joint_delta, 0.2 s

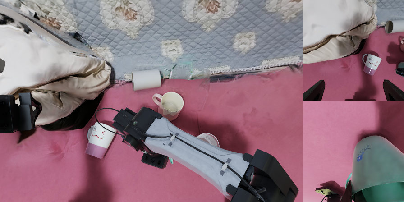R joints 50 110 82 -77 4 -16, 198 -32 102, -10 -24 -97, 92 -39 0, 5. L joints 13 79 102 -86 7 11, 278 292 355, 48 -1 -88, 0 -100 1, 92. Camera 109 12 744, 40 -3 -92, -6 -100 0

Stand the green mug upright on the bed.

R499507497498502500498 L496501497500496499500
